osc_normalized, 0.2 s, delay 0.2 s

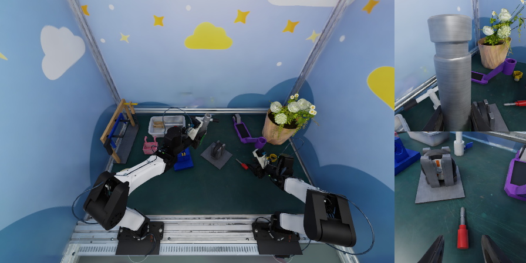R 307 -242 89, 68 56 -48, 64 -77 0, 43. L 377 29 277, 72 -69 -11, -69 -70 -16, 31. Camera -142 54 870, 65 0 -76, 0 -100 0

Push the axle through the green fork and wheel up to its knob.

[0.000, 0.000, 0.000, 0.000, 0.000, 0.000, 0.10, 0.044, -0.151, -0.064, -0.097, -0.017, -0.015, 0.57]
